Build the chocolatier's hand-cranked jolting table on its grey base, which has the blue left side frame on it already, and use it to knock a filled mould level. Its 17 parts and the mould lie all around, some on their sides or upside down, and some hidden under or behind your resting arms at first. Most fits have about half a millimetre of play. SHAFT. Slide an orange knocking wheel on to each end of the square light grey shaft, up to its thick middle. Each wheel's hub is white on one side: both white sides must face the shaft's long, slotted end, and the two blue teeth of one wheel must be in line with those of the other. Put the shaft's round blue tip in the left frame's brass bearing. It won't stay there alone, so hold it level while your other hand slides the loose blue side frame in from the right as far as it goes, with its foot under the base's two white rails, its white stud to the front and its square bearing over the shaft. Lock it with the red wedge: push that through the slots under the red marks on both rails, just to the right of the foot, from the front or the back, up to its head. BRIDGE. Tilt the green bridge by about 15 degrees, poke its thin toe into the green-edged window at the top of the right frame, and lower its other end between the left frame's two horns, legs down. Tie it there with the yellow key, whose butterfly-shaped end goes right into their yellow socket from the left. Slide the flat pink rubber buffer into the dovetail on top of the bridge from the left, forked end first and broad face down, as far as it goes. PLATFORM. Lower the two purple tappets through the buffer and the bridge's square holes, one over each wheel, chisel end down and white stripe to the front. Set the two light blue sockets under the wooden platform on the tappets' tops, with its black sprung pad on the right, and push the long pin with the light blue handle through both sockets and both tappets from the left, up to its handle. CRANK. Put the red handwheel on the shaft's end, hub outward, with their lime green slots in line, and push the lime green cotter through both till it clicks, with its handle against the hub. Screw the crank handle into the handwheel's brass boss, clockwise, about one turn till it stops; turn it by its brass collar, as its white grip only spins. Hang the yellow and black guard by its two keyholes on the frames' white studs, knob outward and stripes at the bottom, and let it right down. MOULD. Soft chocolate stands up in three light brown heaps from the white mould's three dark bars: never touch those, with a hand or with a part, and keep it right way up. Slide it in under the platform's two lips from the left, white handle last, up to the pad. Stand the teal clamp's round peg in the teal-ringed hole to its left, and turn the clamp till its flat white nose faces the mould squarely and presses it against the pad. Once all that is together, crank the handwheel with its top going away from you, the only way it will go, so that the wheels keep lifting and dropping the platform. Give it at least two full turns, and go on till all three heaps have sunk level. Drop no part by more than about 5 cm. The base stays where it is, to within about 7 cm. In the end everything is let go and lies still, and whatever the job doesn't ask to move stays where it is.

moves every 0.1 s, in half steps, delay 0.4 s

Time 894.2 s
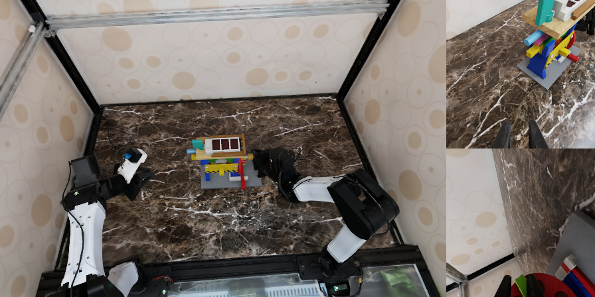C557 R526711381457543579498588452013 L443683344559552562573500431019

R473526480496484500500
R473526480496484500500
R473526480494484500500
R473526480494484500500
R473526480494484500500
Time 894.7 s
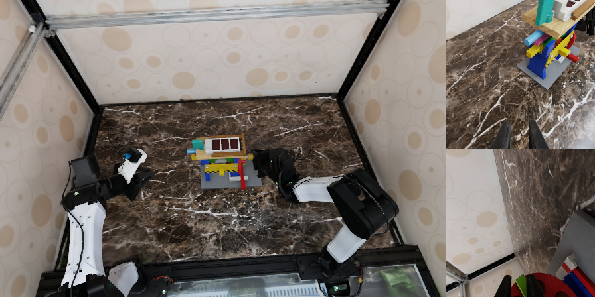C557 R526711381457542580498588452013 L443683344559552562573500431019

R480542471484486493500
R489556461475486486500
R497584452467486480500
R504614444460488475500
R506624444458488473500
R506624444460488475500
R504628442458486475500
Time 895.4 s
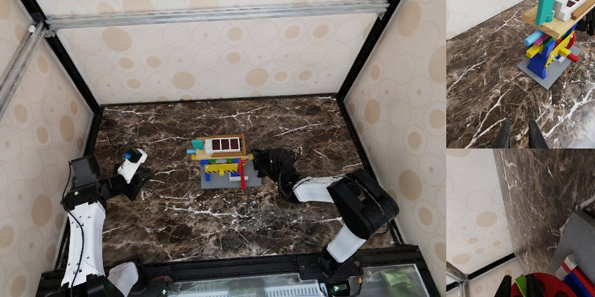C557 R526711380457544579499587451013 L443683344559552562573500431019

R502628442460486475500
R502628442460486475500
R500620444463486477500
R498610448465486480500
R491588455473486486500
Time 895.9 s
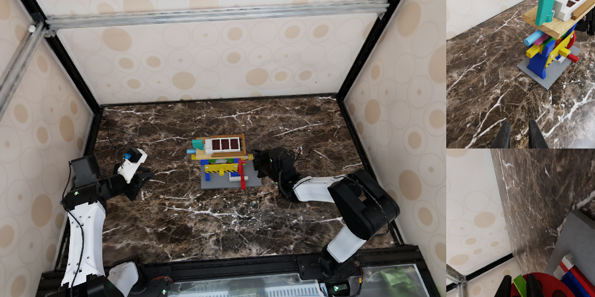C557 R526712381457544579499587451013 L443683344559552562573500431019

R485566463483486491500
R478544470490486495500
R471520480498486502500
R473522480498486500500
R473522480496486500500
R473524480496486500500
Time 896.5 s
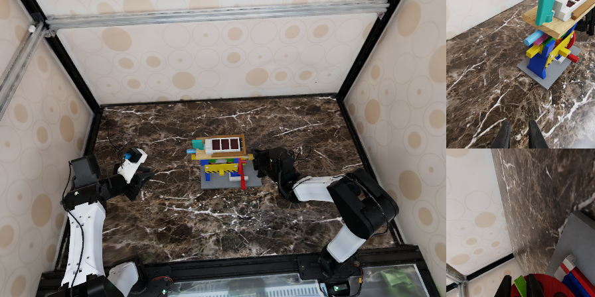C557 R526711381457543579498587452013 L443683344559552562573500431019

R473524480496486500500
R473524480496486500500
R473524480496486500500
R473524480496486500500
R473524480496486500500
R482546469484486493500
R493566457473486484500
R500596448465488478500
R506624440456488473500
R513646435450488468500
R512642437452488469500
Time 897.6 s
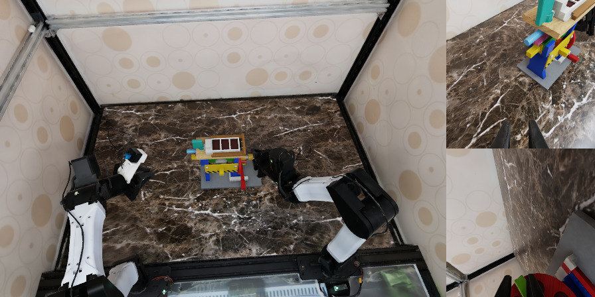C557 R526711381456543579498588452013 L443683344559552562573500431019

R510642437454488471500
R511640433454488471500
R511640433454488471500
R511640433454488471500
R511640433454488471500
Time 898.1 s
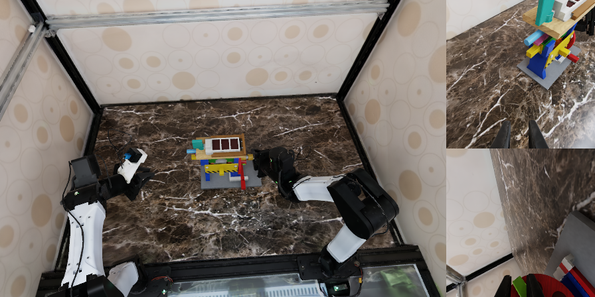C557 R526712381457544579499587450013 L443683344559552562573500431019

R511638433454488471500
R511640431454488471500
R511640431454488471500
R511638431454488471500
R511638431454488471500
R511638431454488471500
R511638431454488471500
R500500500500500500500
hold
R502506496
R500508496
R502508496
R502508496496500498522
R500508496496500498522
R505504492498500498512
R513498493
R517492485
R522488475
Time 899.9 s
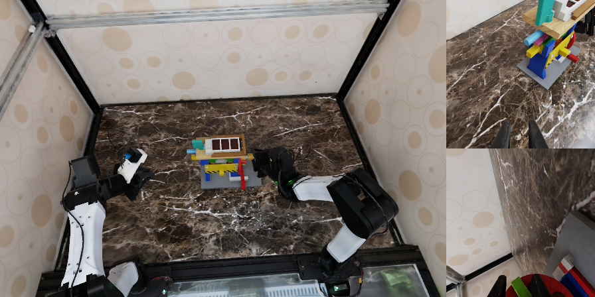C557 R526713380455545577500586449035 L443683344559552562573500431019

R532488466500506498500
R541486463500508496500
R547488461498510496500
R545488463498510494500
R540500475496510494500
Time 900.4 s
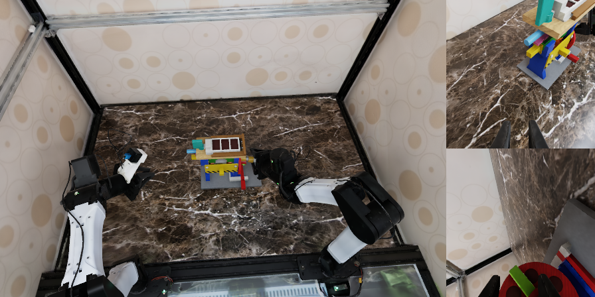C557 R525709376452544576500586450035 L443683344559552562573500431019

R538506479496510494500
R537512483494510494500
R537512481496512494500
R533506486496512494500
R531510490496512494500
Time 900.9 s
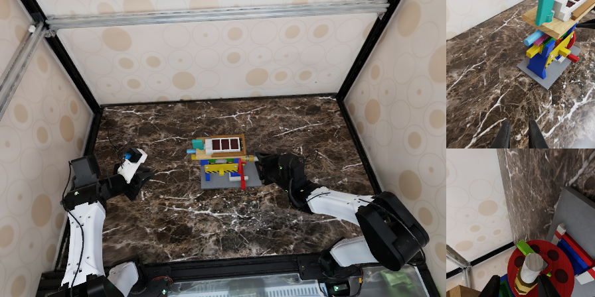C557 R529704369451543576499587451035 L443683344559552562573500431019

R533510492496512494500
R535512492496512494500
R535510490498512494500
R532510494498512494500
R528514498498512494500
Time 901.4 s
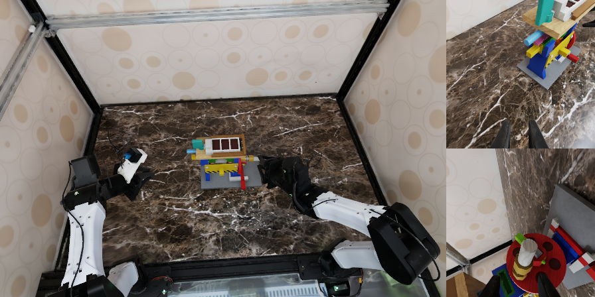C557 R531702365451544575500587450035 L443683344559552562573500431019

R526516504498512494500
R526518506498512494500
R526516506498514494500
R526516506498514494500
R522512506498512496500
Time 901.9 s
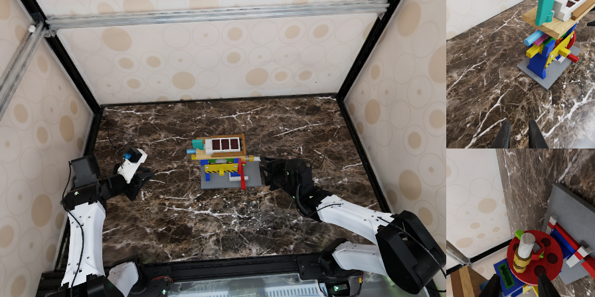C557 R532701363451544575500587450035 L443683344559552562573500431019

R516508507500508498500
R510502505
R506500504
R502498504
R500498502
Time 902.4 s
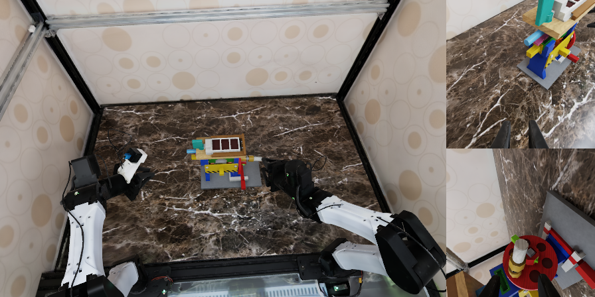C557 R534703363455546577501586449035 L443683344559552562573500431019

R500496502
R500496502
hold
hold
hold
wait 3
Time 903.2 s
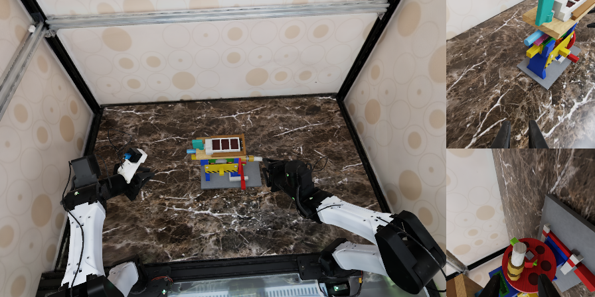C557 R535704363456546577500586449035 L443683344559552562573500431019

R504498504505494492500
R507496511509486483500
R513490517520474467500
R515484521529464456500
R515478521538456447500
R512472523544450441500
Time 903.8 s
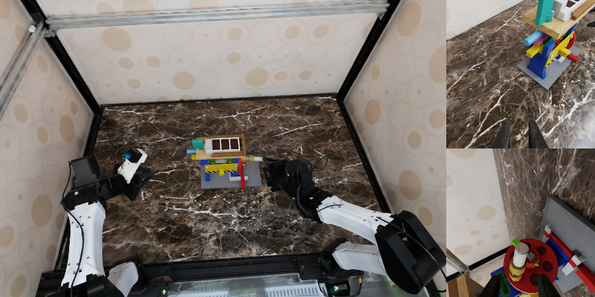C557 R536703364456545578502587450035 L443683344559552562573500431019

R510464525553442436500
R510458527559436430500
R500458526567432429500
R486460523573428429500
R473464520577426433500
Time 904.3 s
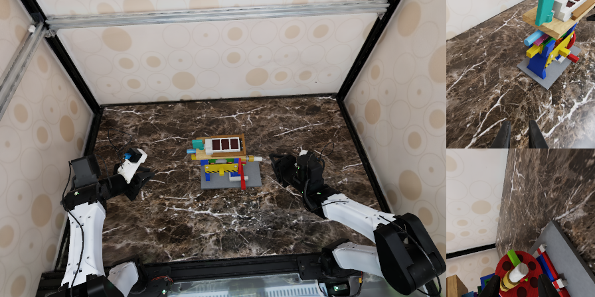C557 R544702369454544577539588474035 L443683344559552562573500431019

R464460522583426438500
R463456519588428440506
R463454517594430444506
R467454512598434447505
R471456510600436447500
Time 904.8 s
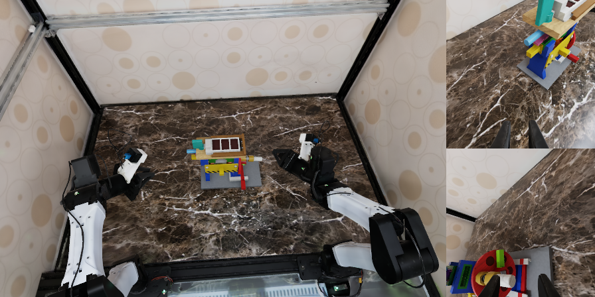C557 R546701373443538572570569518035 L443683344559552562573500431019

R474458506604440449500
R478460502606442451500
R482468497603446455500
R484470493601450457500
R487474491599452459500
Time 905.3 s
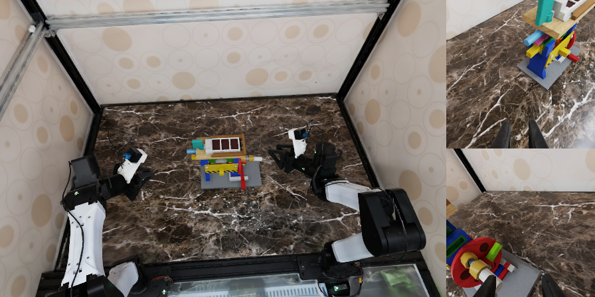C557 R543698377427525564569524569042 L443683344559552562573500431019

R489478489597456463500
R493486485597458465506
R497492484595460467506
R499494480595462467500
R499496480594462469500
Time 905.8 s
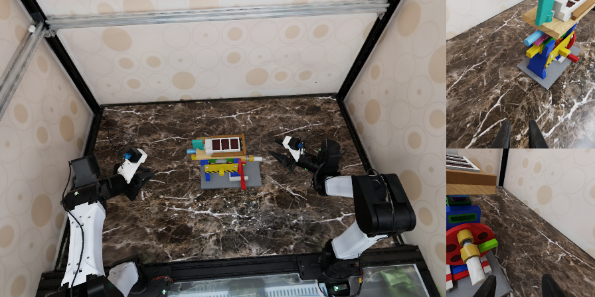C557 R543695377416512553546465581042 L443683344559552562573500431019

R498508476596462471500
R498520474596462471500
R494536472600462473500
R490544469604462473500
R478546472590464480500
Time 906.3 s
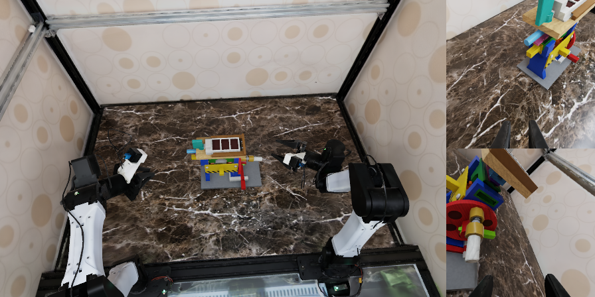C557 R544696375408504540521420556047 L443683344559552562573500431019

R468542476573468485500
R463522483551472492500
R461510487530476496500
R471504490516484497500
R480508493504488498500
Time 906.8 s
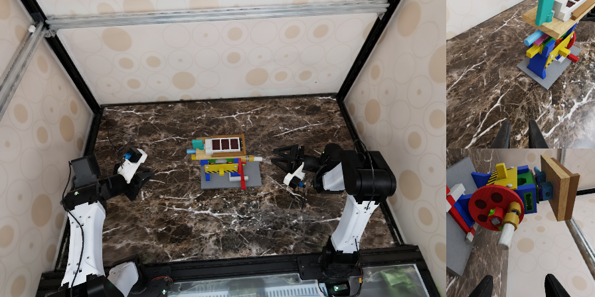C557 R543704371403501524501400509047 L443683344559552562573500431019

R488510493498492498500
R490510495496494500500
R490510495494494500500
R490508495494494500500
R492508495494494500500
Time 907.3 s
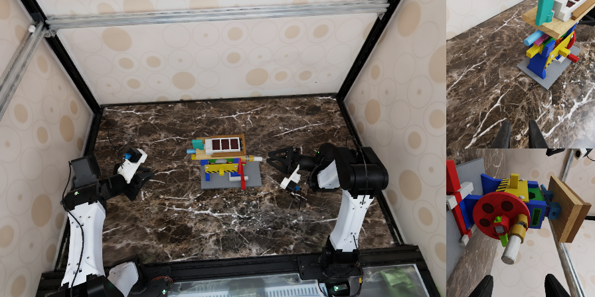C557 R539704370401500517499400493047 L443683344559552562573500431019

R494508498494496500500
R498508500
R500506500
R500504500
hold
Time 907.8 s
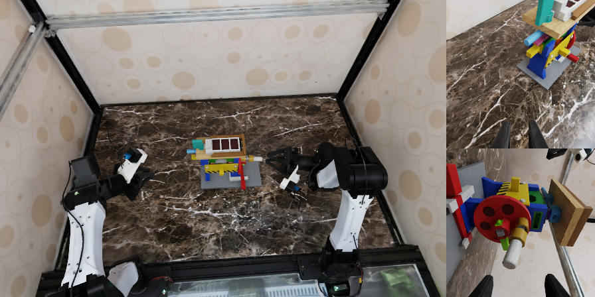C557 R538705370401500514499400494047 L443683344559552562573500431019

hold
hold
R494500500500498500500
R488500501
R484500501500494500500
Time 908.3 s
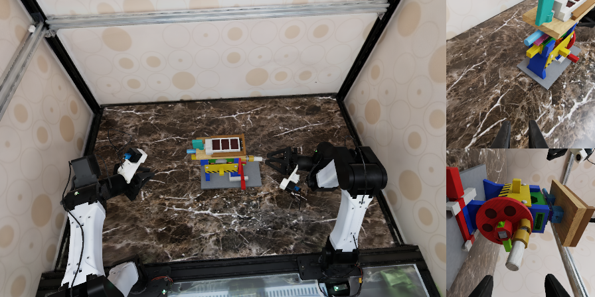C557 R538705370401500514499400495047 L443683344559552562573500431019

R482500501
R486500501
R486500501500496500500
R486500503
R484500505500496500500
R484500503498496500500
R486500503498496500500
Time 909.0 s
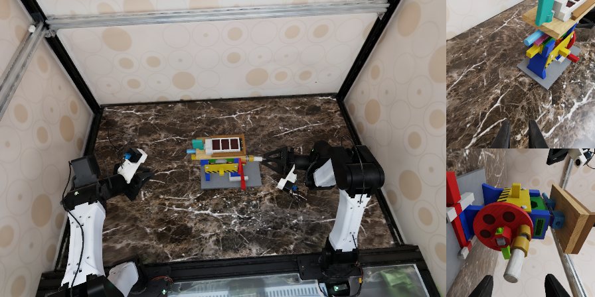C557 R534705369400500510499400495047 L443683344559552562573500431019

R486502503498494500500
R484502503498492500500
R482502503498490500500
R482500501500490500500
R486502499500492500500
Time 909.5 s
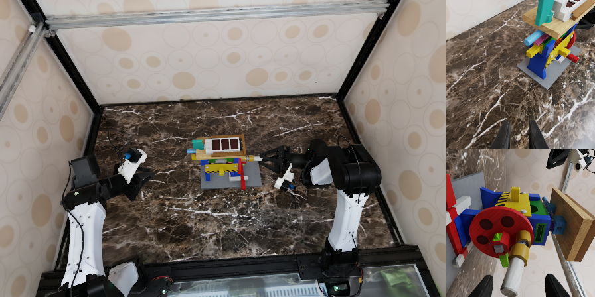C557 R531705369400500506499400495047 L443683344559552562573500431019

R486502499498492500500
R486502499498490500500
R484500501498490500500
R486500501500492500500
R486500499
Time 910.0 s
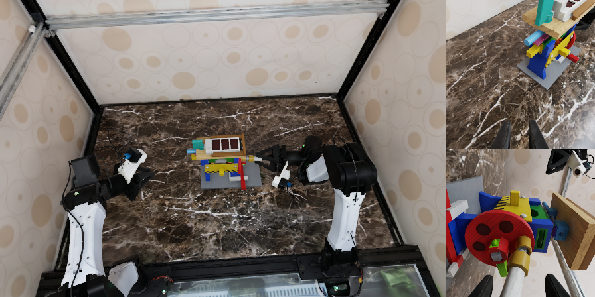C557 R528705370400500500500400495047 L443683344559552562573500431019

R486500497
R488498499
R490498501
R494498504
R498498506
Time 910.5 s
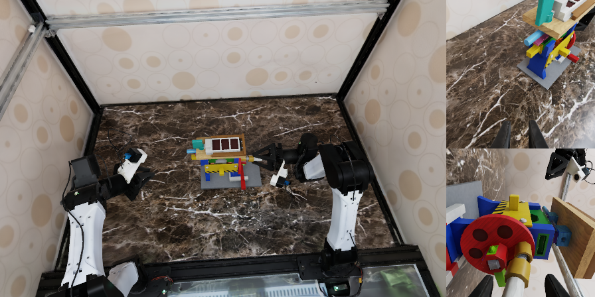C557 R525705370400500495500400495047 L443683344559552562573500431019

R500498506
R500498506
R499498508
R500498506
R500498506
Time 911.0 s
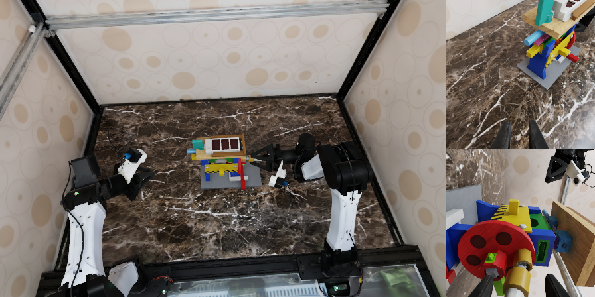C557 R523705369400500494500400495047 L443683344559552562573500431019

hold
hold
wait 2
R500498498498498500492
R500496498498498500492
R500496498498498500486
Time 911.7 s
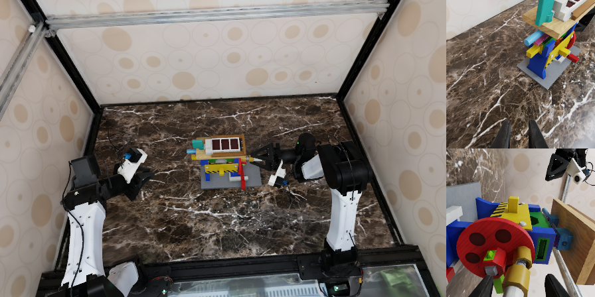C557 R523705370400500495500400495046 L443683344559552562573500431019

R500496500500500500490
R500496500500500502495
R500496500
R500496498
hold
R500498498504500500469
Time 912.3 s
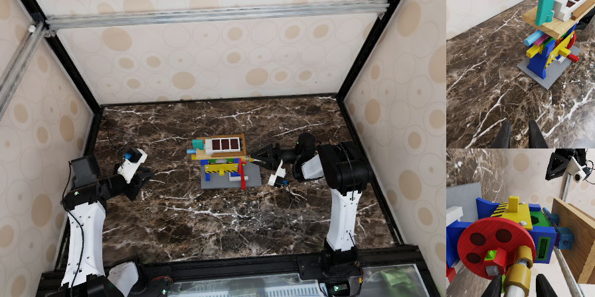C557 R523705370400500495500400497031 L443683344559552562573500431019

R500500498502500500469
R500502498502500500480
R500502498502500500480
R500502498502500500480
hold
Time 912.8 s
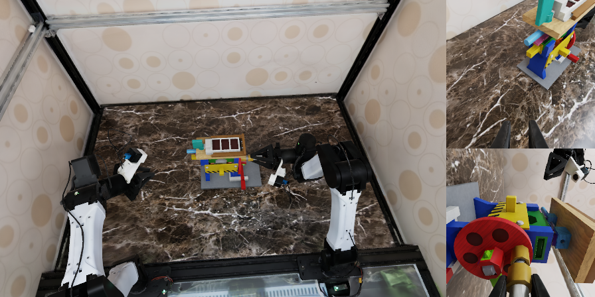C557 R523704370400500495500400496021 L443683344559552562573500431019

hold
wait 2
R500502498480500499490
R498502498458500497490
R496502498424500495490
R494502498398500493490
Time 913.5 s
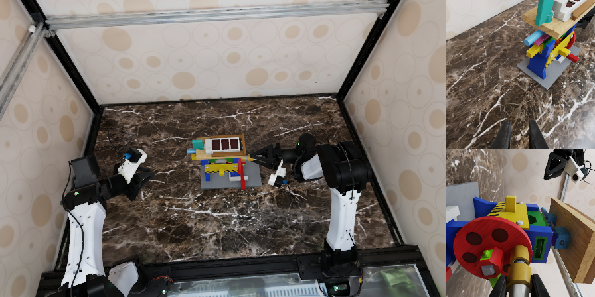C557 R523704370400500495501400495021 L443683344559552562573500431019

R494502498378500491490
R494500500366500491490
R494500500360500490490
R494500500356500492490
R494498500354500492490
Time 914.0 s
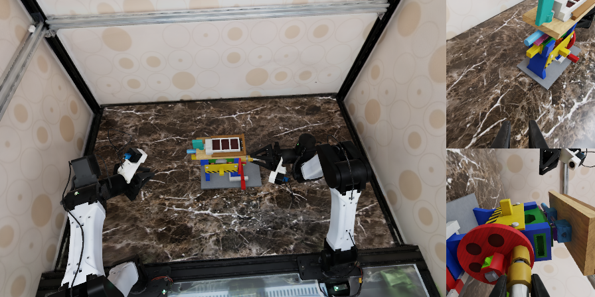C557 R523705370400500495499405530021 L443683344559552562573500431019

R494500500354500490490
R494500502358500490490
R494500502360500490490
R494498502358502490490
R494498502356502490490
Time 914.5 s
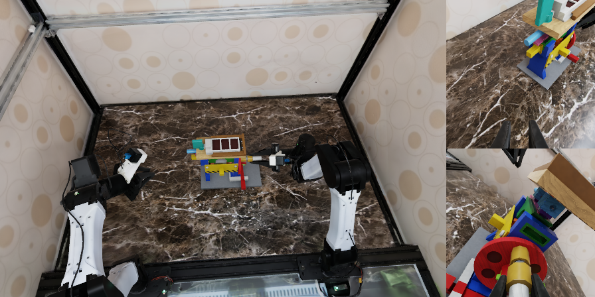C557 R523705369400501495495454589021 L443683344559552562573500431019

R494498502356502490490
R494498502356502490490
R492498501356502490490
R494498504356502490490
R494500504356502490490
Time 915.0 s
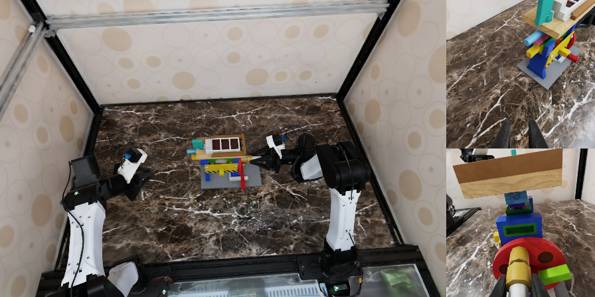C557 R522705369400501494495529596021 L443683344559552562573500431019

R494500504356502490490
R494500504376502491490
R494500504396502493490
R494500504430502495515
R494500504456502497515
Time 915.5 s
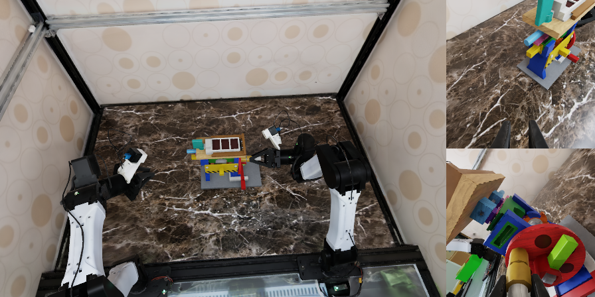C557 R522705368400502493498589546021 L443683344559552562573500431019

R494500504476502498513
R498500506486502499500
R500500506492502499500
R500498506
R500498506
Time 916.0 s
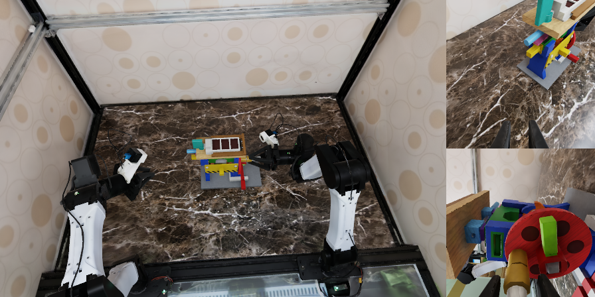C557 R521705368400502492501600507034 L443683344559552562573500431019

R500498504
R500498504
hold
hold
hold
